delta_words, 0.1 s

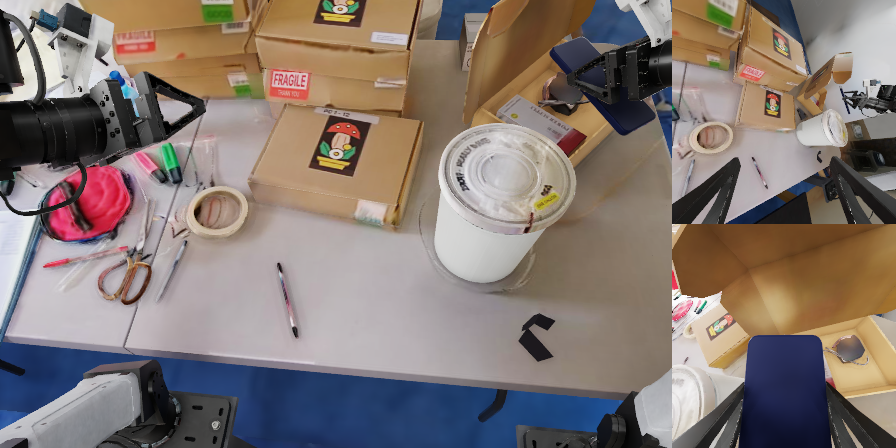R 335 481 527, -53 61 59, 82 20 54, 76. L -209 384 375, 58 55 60, 79 -56 -24, 94. Camera 718, -5 86 51, 100 6 0

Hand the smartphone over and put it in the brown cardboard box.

R left 3 down 22 away 20 ccw 3 tipright 5 close 10 L left 18 down 15 near 5 tipnear 6 ccw 1 tipleft 6 open 1
